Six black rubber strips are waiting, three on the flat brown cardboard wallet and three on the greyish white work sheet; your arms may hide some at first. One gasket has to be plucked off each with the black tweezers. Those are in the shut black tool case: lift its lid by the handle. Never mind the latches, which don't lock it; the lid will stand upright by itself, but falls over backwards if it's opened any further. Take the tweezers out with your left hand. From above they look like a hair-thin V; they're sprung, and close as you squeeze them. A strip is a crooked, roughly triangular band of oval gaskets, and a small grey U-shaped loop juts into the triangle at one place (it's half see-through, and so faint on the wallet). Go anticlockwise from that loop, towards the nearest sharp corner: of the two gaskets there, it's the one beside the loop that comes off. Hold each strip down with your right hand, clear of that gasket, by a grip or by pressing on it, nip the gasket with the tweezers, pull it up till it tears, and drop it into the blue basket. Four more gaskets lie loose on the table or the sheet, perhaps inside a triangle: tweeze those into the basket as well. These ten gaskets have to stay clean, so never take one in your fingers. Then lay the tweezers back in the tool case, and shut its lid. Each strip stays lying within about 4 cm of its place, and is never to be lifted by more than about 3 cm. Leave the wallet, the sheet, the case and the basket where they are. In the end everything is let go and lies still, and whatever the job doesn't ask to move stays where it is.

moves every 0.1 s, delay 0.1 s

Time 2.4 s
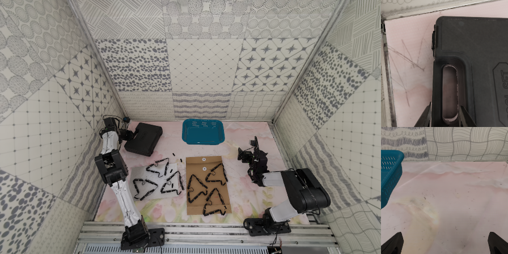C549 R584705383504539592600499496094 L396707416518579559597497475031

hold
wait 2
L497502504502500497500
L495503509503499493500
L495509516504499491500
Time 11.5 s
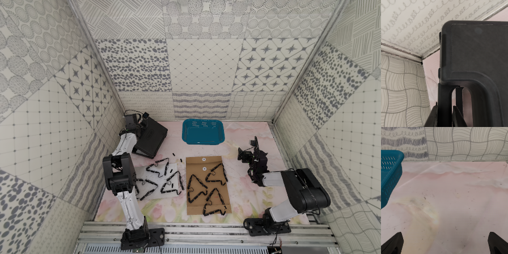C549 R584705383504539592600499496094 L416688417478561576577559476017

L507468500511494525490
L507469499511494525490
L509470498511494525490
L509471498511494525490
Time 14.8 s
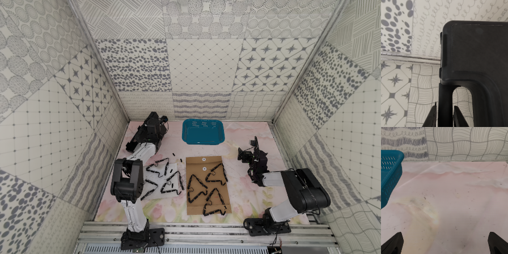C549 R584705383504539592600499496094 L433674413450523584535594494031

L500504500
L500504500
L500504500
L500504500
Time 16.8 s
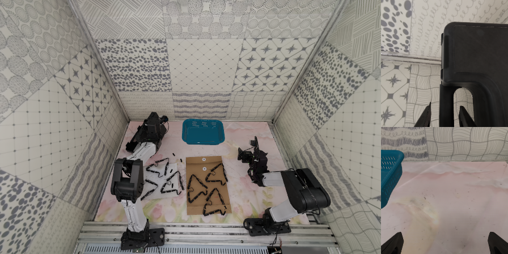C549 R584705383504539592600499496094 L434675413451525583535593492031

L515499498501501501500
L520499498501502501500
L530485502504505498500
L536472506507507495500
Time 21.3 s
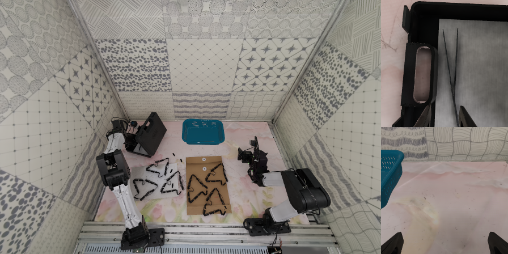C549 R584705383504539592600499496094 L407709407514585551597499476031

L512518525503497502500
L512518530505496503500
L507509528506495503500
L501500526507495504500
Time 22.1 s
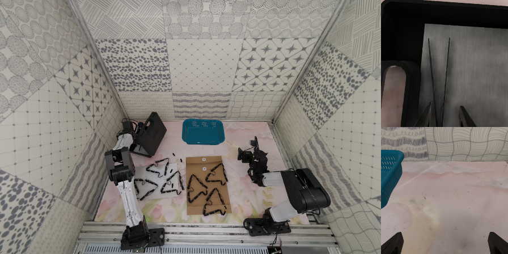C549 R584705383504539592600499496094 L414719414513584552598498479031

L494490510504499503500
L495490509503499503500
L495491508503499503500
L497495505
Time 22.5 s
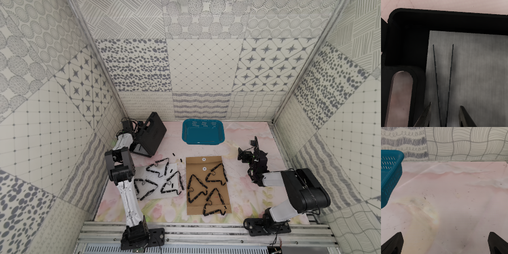C549 R584705383504539592600499496094 L413717416511583555598501480031

L499499502
hold
hold
hold
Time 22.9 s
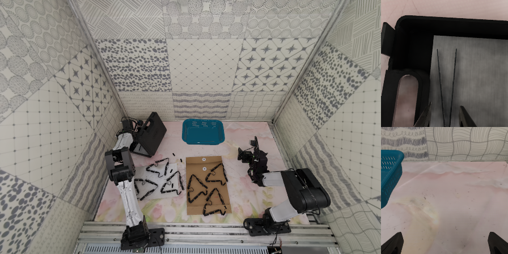C549 R584705383504539592600499496094 L413717416509583555598502480031

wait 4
L500507498499500499500
L501514498497500499500
L501517497497500498500
L501518496496500498500
L501514496497500499500
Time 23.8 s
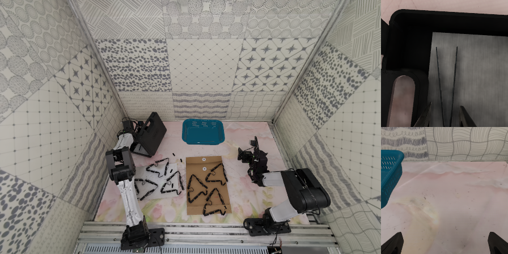C549 R584705383504539592600499496094 L413721416510584553598501480031

L501510497
L501505497
L501504498
L500503498
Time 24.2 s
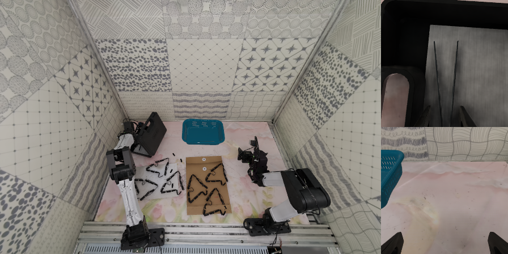C549 R584705383504539592600499496094 L413722416510585552598500480031

L500504498
L501504498
L501504498
L500504498
L501504497
L501504497
L500503497
L500503496
L500503496
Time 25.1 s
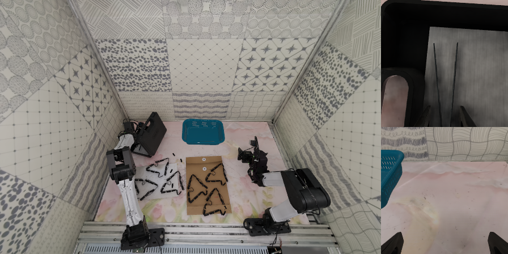C549 R584705383504539592600499496094 L413723417510584553598501480031

L500503496
L500503496498500499495
L500503496498500499495
L500503496497500499495
L501503496497500500495
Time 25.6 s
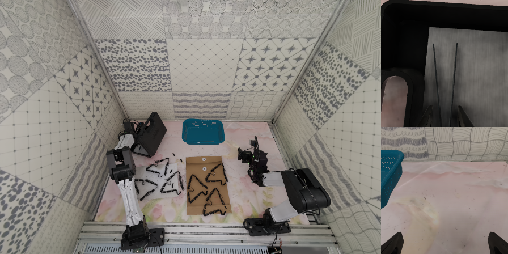C549 R584705383504539592600499496094 L414723417511584553598500480026

L501503496498500500495
L500503496498500499495
L500503496498500499495
L501502496498500500495
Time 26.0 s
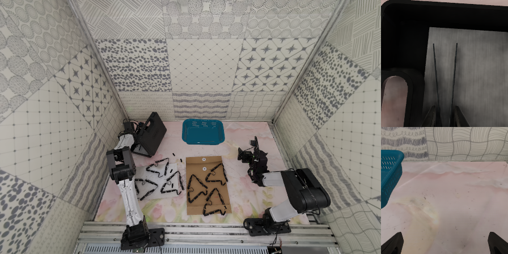C549 R584705383504539592600499496094 L414723417511584553598500480019

L502502497498500500495
L500502498498500500495
L499502498498500500495
L499502498499500500495
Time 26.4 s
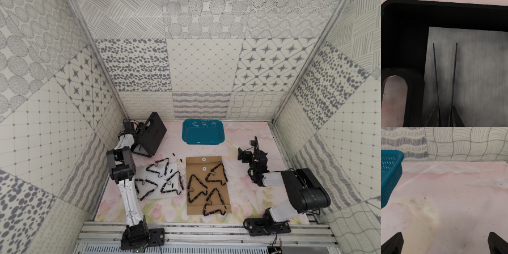C549 R584705383504539592600499496094 L414723416511584553598500480012

L500502499499500500495
L500502499500500500495
L500501500500500500495
L500502500
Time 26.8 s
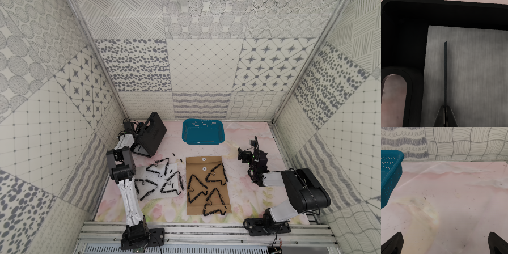C549 R584705383504539592600499496094 L414723416511585552598500480002

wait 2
L499482502503500501508
L498462505507500502500
L497448505510500503500
L496434506513500504500
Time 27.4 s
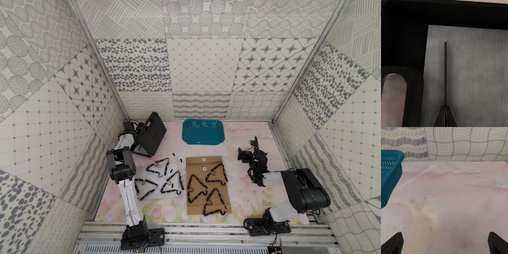C549 R584705383504539592600499496094 L414722415511586550598499480002

L491428500516502504500
L485422496520504505500
L480435487520505505500
L478448485520506505500
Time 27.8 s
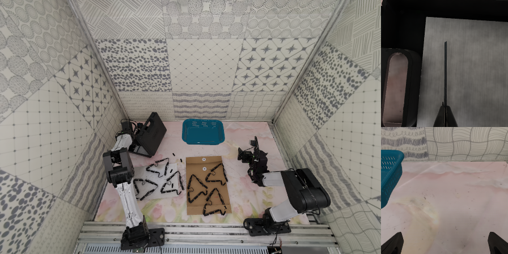C549 R584705383504539592600499496094 L412715406511586550598500479002

L483470492516506503500
L490485502513507502500
L496488513512506501500
L498495514510505501500
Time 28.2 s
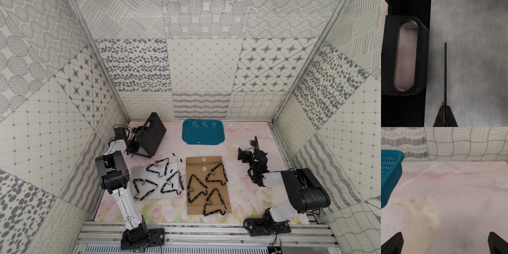C549 R584705383504539592600499496094 L409717399513585551597500476002

L497494514509503501500
L497493514509503501500
L497492514509502501500
L497492514509502501500
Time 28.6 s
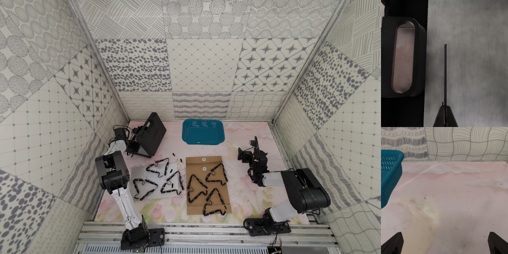C549 R584705383504539592600499496094 L409718399513585551597500475002

L496491514508502501500
L496491514508502501500
L496491513508502501500
L497490512507501501500
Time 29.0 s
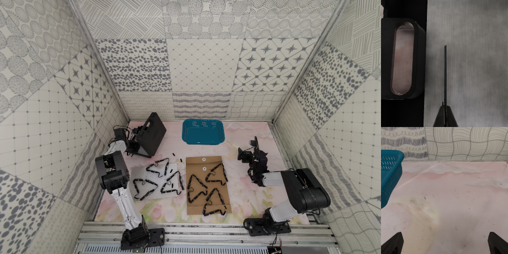C549 R584705383504539592600499496094 L409718400514584553596500474002

L497490510506500501500
L498490507504500501500
L499491504503500501500
L499493502
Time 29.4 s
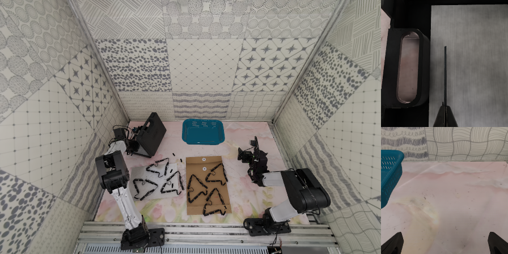C549 R584705383504539592600499496094 L408717402514582556596502473002

L499493502
L500494501
L500494501
L500494501
L500494501
L500495501
L500495501
L500494501
L500495501
L500495501
L500495501
L500495500
L500495500
L500496500
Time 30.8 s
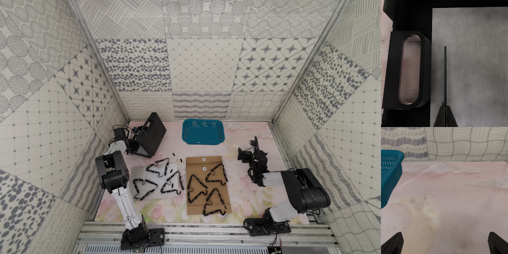C549 R584705383504539592600499496094 L408717402514581556596502473002

L500497500
hold
hold
hold
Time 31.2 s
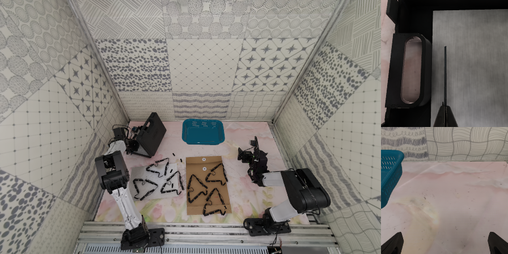C549 R584705383504539592600499496094 L408716402514581557596502473002

L500504500
L500507499499500499500
L501510499498500499500
L501513498
L501515498497500499514
L501518498496500498514
L501521497496500498509
L502525496495500498500
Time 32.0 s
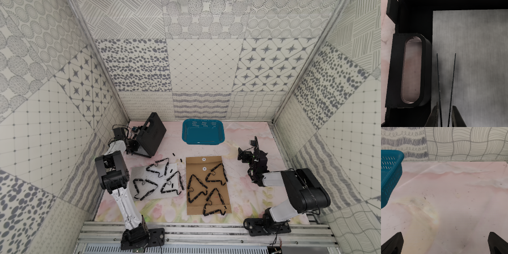C549 R584705383504539592600499496094 L408715402514581557596503473015

L502528495494500498500
L502530494494500497500
L502530495494500497500
L502530494494500497500
L502529495494500497500
L502528495494500498500
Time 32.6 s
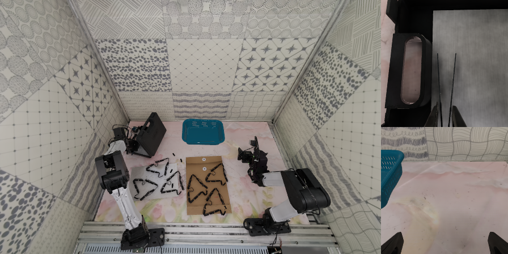C549 R584705383504539592600499496094 L408716402514581557596502473016

L502528495494500498495
L502528495494500498495
L502524495495500498495
L502515496497500499495
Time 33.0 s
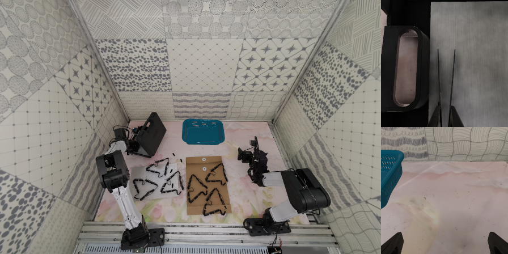C549 R584705383504539592600499496094 L408721402515583553596500473010

L501506497499500499495
L500502498499500500495
L500502498
L500502498
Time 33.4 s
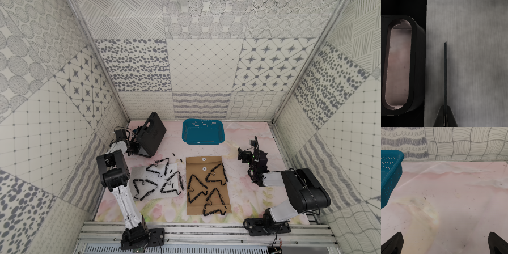C549 R584705383504539592600499496094 L408722402515583553596499473002

L500502498
L500502498500500500507
L500502498
L500502498
L500502498
L500502498
L500502498
L500502498
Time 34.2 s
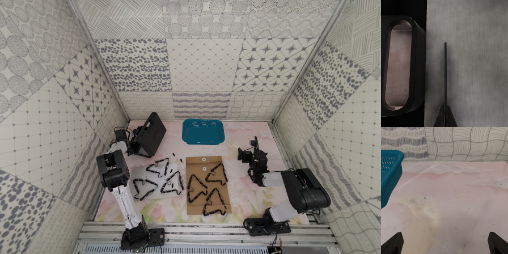C549 R584705383504539592600499496094 L408722402516583554596499473002

L500502498
L500502498
L500502498
L500502498
L500502498
L500502498
L500502498498500500514
L500502498498500500506
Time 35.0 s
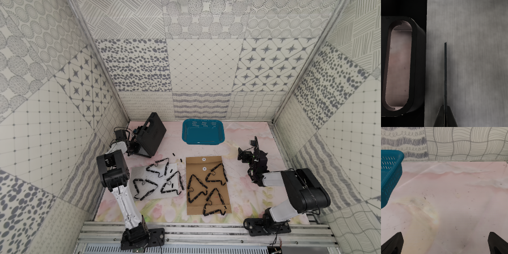C549 R584705383504539592600499496094 L408723402516583554596499473007

hold
hold
hold
hold
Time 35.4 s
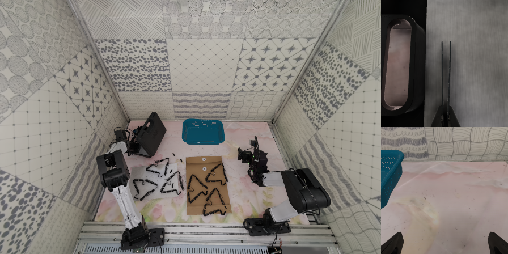C549 R584705383504539592600499496094 L408723402516583554596499473006

hold
hold
hold
hold
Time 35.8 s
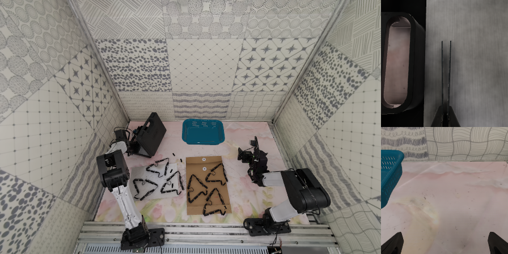C549 R584705383504539592600499496094 L408723401516584552596499473006

hold
hold
L500500501501500500511
L500500501501500500511
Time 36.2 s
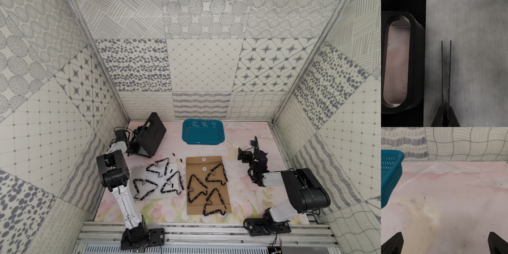C549 R584705383504539592600499496094 L408723401516584552596499473010

L500501501501500500507
hold
hold
hold
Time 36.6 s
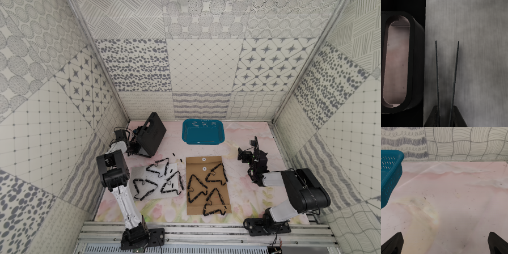C549 R584705383504539592600499496094 L408723401516584552596499473017

hold
hold
hold
hold
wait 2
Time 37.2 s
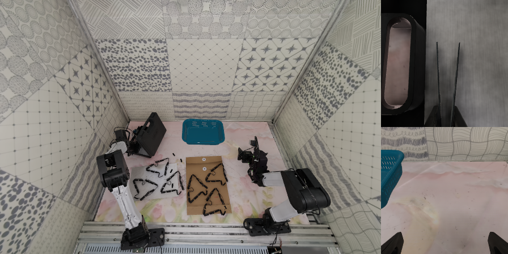C549 R584705383504539592600499496094 L408723401515583553596499473017

hold
L500500495
L498500492
L498500491
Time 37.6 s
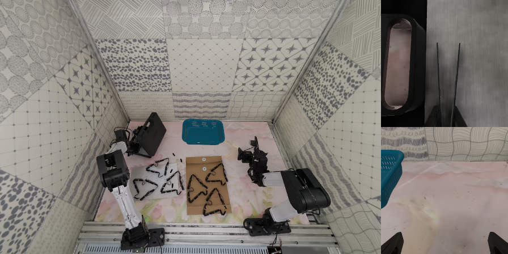C549 R584705383504539592600499496094 L408723401516583554596500473017

L499500492
L499500492
L499500492497499500500
L499500491497499500500
